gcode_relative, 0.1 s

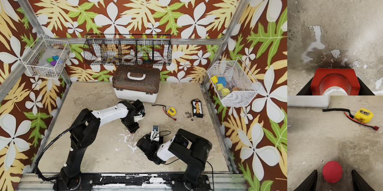R 264 -134 25, 85 -14 -50, -15 -99 3, 58. L 304 25 28, -1 0 -100, -77 -64 0, 60. Camera -108 -60 898, 62 0 -78, 0 -100 0

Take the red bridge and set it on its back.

T1 G91 G1 X0.0 Y0.0 Z0.0 A0.0 B0.2 C0.1 S58.0
T2 G91 G1 X0.0 Y0.0 Z0.0 A0.0 B0.0 C0.0 S19.9
